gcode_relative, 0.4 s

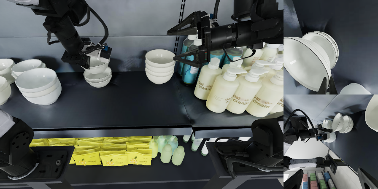R 223 -96 231, 30 91 -30, 24 -38 -89, 91. L 308 201 124, 35 -8 -93, -92 14 -35, 4. Camera -168 11 393, 75 -3 -66, -3 -100 0

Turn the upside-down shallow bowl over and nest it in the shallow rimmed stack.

T1 G91 G1 X0.1 Y-0.4 Z-0.5 A0.1 B-0.1 C-0.3 S91.4
T2 G91 G1 X0.0 Y0.0 Z0.0 A0.1 B-0.2 C-0.4 S0.0
